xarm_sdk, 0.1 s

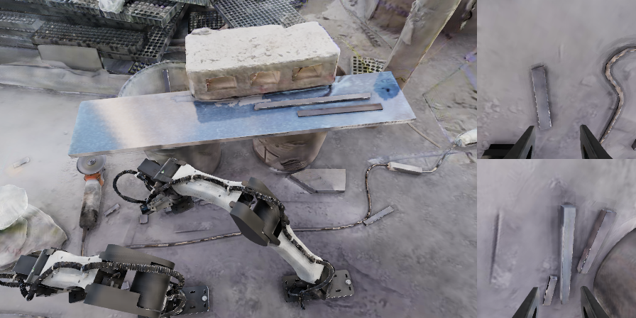R 285 177 80, 17 6 -98, 93 32 18, 39. L 68 419 75, 6 6 -100, 98 16 7, 43. Camera -96 10 920, 53 -3 -85, -10 -99 -2
right.set_servo_cartesian([285.0, 177.1, 79.7, 169.6, -0.1, 109.0])
right.set_gripper_position(357)
left.set_servo_cartesian([68.3, 418.7, 75.3, 176.0, -2.6, 99.7])
left.set_gripper_position(389)

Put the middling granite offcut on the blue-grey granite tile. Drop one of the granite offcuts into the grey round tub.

right.set_servo_cartesian([288.9, 174.7, 74.0, 170.5, 0.9, 109.4])
right.set_gripper_position(358)
left.set_servo_cartesian([54.0, 404.5, 63.7, 180.4, 0.5, 100.9])
left.set_gripper_position(393)
